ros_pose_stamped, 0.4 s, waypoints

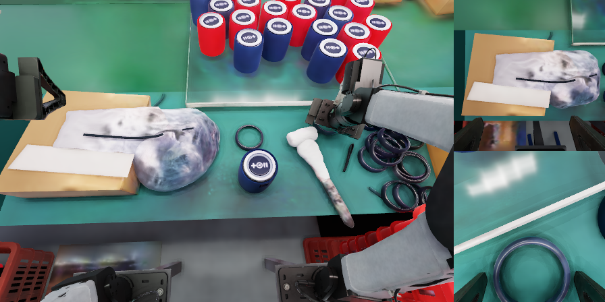R 401 -311 20, 41 -18 -89, -39 -92 1, 92. L 277 268 304, 46 1 -89, 1 -100 -1, 92. Camera 84 0 555, 40 -3 -92, -3 -100 2
right_pose: {position: {x: 0.4011, y: -0.3113, z: 0.0205}, orientation: {x: 0.954, y: -0.195, z: 0.224, w: 0.051}}
right_gripper: {position: 0.0922}
left_pose: {position: {x: 0.2774, y: 0.2680, z: 0.3040}, orientation: {x: -0.972, y: -0.002, z: -0.236, w: 0.004}}
left_gripper: {position: 0.0922}

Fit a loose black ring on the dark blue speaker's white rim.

right_pose: {position: {x: 0.4034, y: -0.3143, z: 0.0150}, orientation: {x: 0.953, y: -0.191, z: 0.229, w: 0.049}}
